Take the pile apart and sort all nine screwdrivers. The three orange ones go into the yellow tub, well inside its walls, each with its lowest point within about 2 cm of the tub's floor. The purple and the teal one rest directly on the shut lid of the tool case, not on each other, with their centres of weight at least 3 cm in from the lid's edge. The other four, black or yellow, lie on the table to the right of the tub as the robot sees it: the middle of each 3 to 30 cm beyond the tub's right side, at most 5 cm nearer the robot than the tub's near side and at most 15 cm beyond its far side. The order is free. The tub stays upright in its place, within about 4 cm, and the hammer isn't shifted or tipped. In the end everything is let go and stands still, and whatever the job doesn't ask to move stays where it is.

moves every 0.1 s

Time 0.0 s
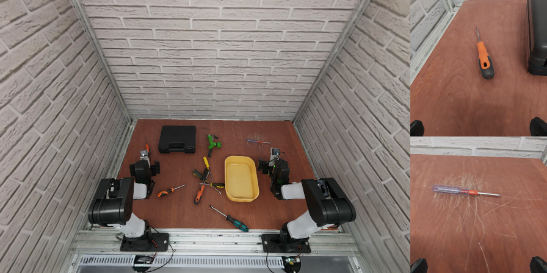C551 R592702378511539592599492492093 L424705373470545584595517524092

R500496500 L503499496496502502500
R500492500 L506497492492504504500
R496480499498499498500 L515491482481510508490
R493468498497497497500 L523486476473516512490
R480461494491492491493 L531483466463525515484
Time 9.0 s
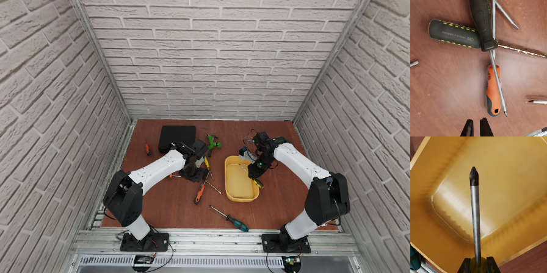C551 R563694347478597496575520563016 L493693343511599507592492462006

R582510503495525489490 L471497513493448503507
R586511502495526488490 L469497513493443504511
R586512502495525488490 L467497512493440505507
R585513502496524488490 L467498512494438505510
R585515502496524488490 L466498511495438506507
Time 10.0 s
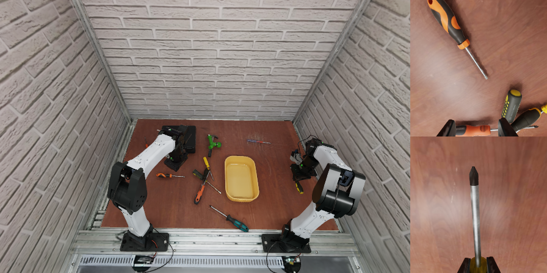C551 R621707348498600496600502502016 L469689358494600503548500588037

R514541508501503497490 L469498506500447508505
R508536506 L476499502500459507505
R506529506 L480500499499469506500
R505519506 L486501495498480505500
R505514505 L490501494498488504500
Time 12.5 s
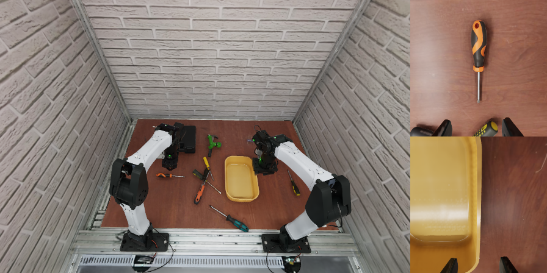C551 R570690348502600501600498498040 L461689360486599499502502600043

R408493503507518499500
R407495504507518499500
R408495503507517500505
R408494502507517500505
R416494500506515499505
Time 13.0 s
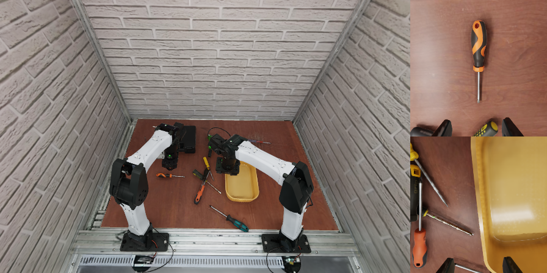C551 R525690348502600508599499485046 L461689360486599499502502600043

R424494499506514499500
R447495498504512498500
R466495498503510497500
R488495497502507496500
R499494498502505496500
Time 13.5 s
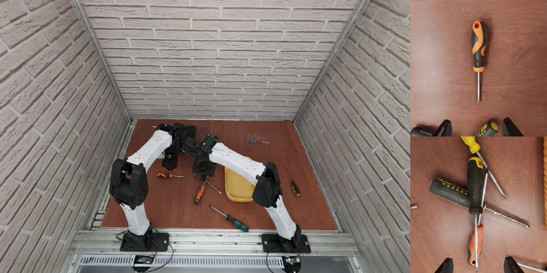C551 R504690348502599511597501475048 L461689360486599499502502600043

R505495498501503496500
R503495500502501498500
R501496501
R501497500
R501497501
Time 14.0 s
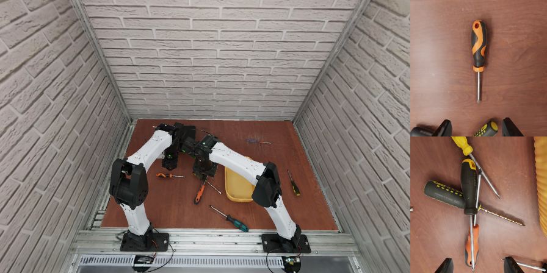C551 R506690348504599512596499473048 L461689360486599499502502600043

R500498500
R500498499
R499498499
R499498499
R499498499
R499498500
R499498500
R500498500
R500498500
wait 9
R498504502 L497506500
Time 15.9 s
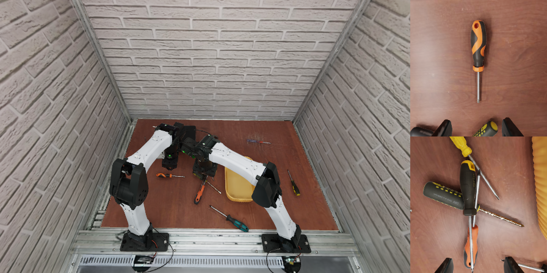C551 R506690348505599513596498473048 L461689360486599499502501600043

R497510504500499500500 L494512500
R495524508500498500500 L485529500
R494538512499496500500 L478544498
R494551513499496499500 L475553499
R493556513499495499500 L478555503
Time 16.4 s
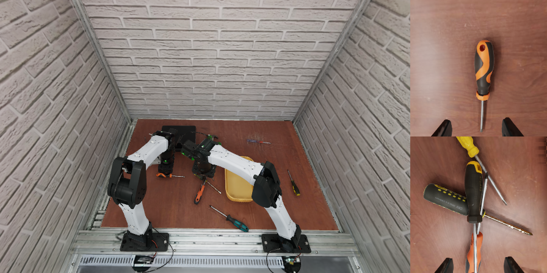C551 R504696349504599514597500476048 L453702359485599496500505600043

R494554511499497499500 L487548506504502499500
R497549509 L494543507504503499500
R498539507 L499530507504503499500
R499530506 L500521505503502500500
R500525506 L500513503
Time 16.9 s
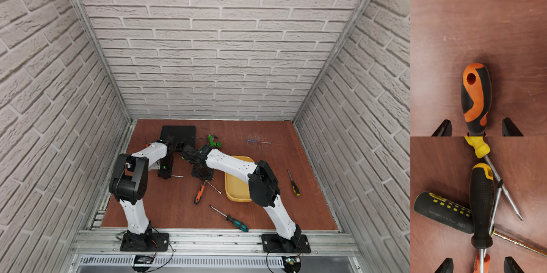C551 R502706351502599515598501478048 L451715361486599499502501600043

R503523504498500498500 L499509499
R504523503497500497500 L499507496
R506523502497500497500 L498506494
R506522501497500496500 L498506493
R506522501497500496500 L498506492
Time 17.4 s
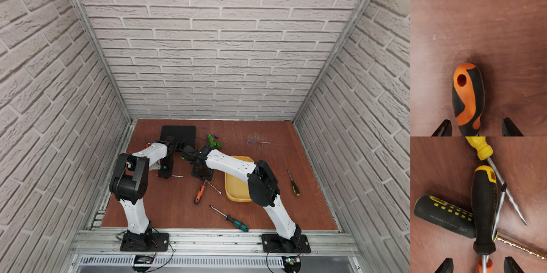C551 R502707351502599515598501478048 L451716362487599501502500600043

R505519501497500497490 L498505493498500501493
R504512500498499498490 L499503496499500501493
R501504500499499500488 L499501499500500500489
R499499499500500501493 L499501500500500500492
R498499499500500501465 L499500500500500500466
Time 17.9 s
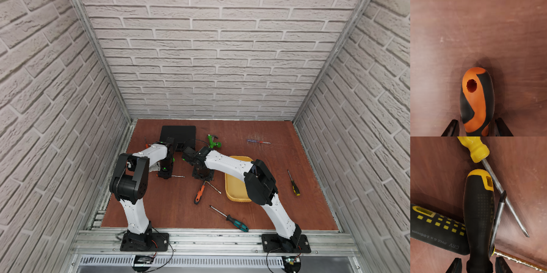C551 R503712352505599513598498478027 L451717360486599499503501600026

R499499499500500501468 L499500500500500500470
R499495499500500501480 L499496499500500500479
R499491499500500500480 L499491499500500500479
R500477499500500501480 L501475499500500500479
R501464499 L503459500
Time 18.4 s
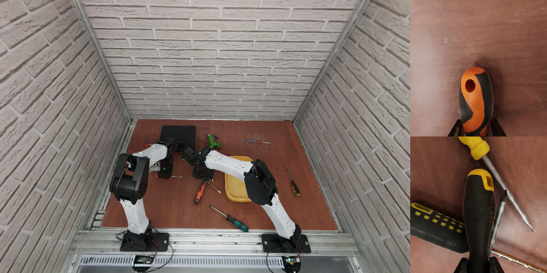C551 R504711352505599512598497478021 L451716359486599497503503600021

R508447500501499501490 L510445502
R518434500502498501490 L515437503
R537431499504497500490 L517448497
R552428500506496501490 L516461493
R566445500508495501490 L509477491
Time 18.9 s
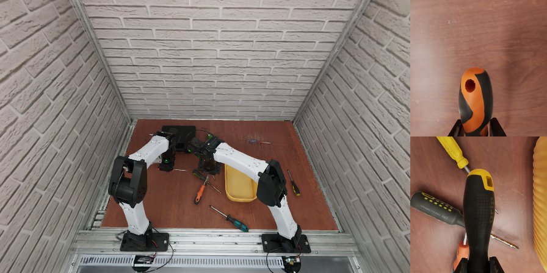C551 R513693352504599514598499481021 L455701361486599499505502600021

R574465501509493499490 L504483493
R569490503509493498490 L502486497
R557502507510492499490 L503486500502498500490
R536504511511493501490 L503486501503498500490
R521501512511494503490 L503487502503498499490
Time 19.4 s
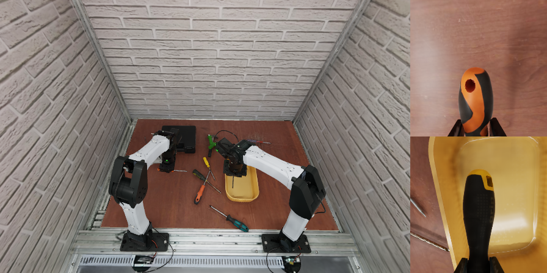C551 R540694348507599515599495486021 L456700360485599497503504600021

R506493514511495504490 L502489502503498499490
R500489513509497503490 L501491501
R498487511508498502490 L501494500
R499487509507499502490 L501497500
R500487508507500502490
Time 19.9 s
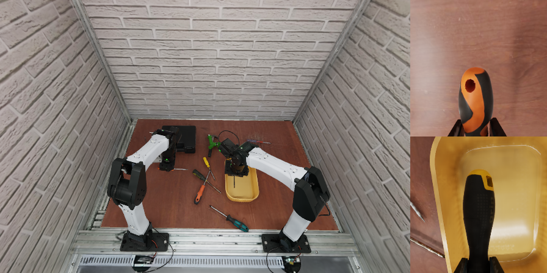C551 R540695350504598519599497490021 L456697360486599499501501600021

R501487507506500501490
R501488505505500501490
R501492504503500500490
R501496503
R500498502
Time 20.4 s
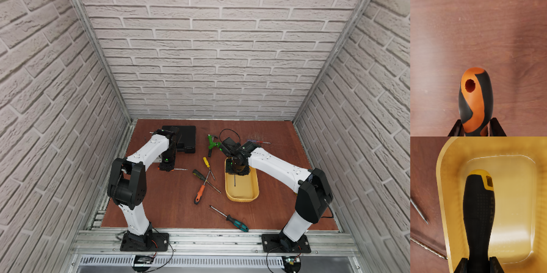C551 R541692351504597523599498490021 L456697360486599499501502600021

R499498501
R499498501
R499498501
R499498501
hold
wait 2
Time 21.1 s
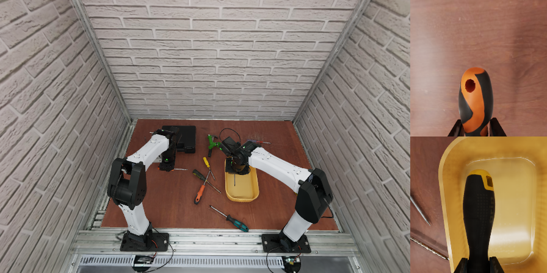C551 R541691352504597524599499490021 L456697360486599499501502600021

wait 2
R507501499501500500490 L509496500500504499490
R513501499 L517491500500508498490
R532502499503499500490 L540485499500517495490
R547504498504498500490 L557482496499524493490
R563506498505496499490 L577487493498533490490
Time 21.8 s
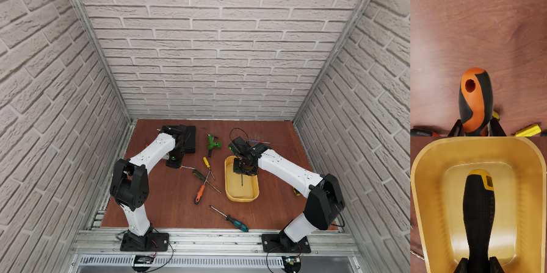C551 R552691352504596527599499488021 L470690361492599506519496598021

R569505500507494499490 L587494491498539490490
R570506502508492500490 L593504490498542490490
R568507502508490500490 L596509491500544490490
R565507503508488500490 L598509495504544490490
R563508504508487500490 L600508499507544489490
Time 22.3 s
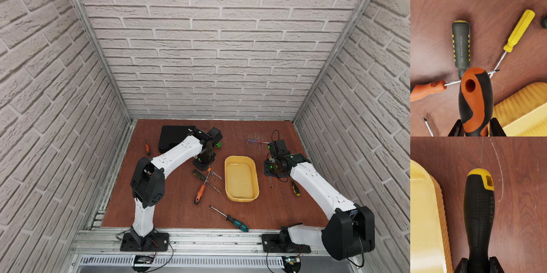C551 R586691351507593536599498486021 L509689357509599509567488573021

R561508505508486501490 L601509501510544489490
R560509506508485501490 L600511502512544490490
R548515507508484501490 L594522501512541492490
R536521508508484501490 L589531502512539494490
R516533509506484502490 L571545503509532497490
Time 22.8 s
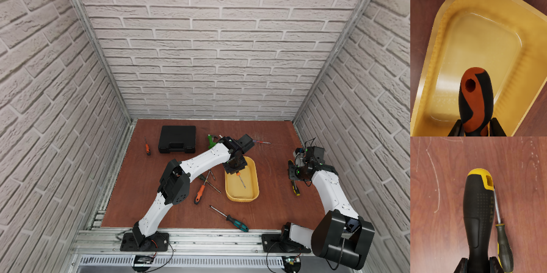C551 R614695350508590542599496489021 L547694355525596513592472528021

R504542510505487503490 L558555504507527500490
R496548510504489504490 L536556504504519502490
R493548510505492503490 L523551505502513502490
R493541511506494503490 L513538505501508501490
R494535512506496503490 L510527506501505499490
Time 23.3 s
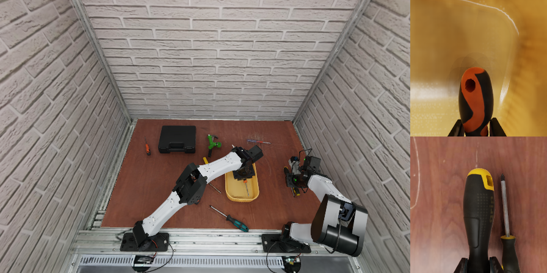C551 R615712349504591542600497497021 L558712355523597510597476509021

R495524512506497503490 L509518506501503498490
R495518511506497503490 L508514505501502498490
R493512508505497503490 L507514504
R492511505504497503490 L505515503
R492510503502497504490 L505514503
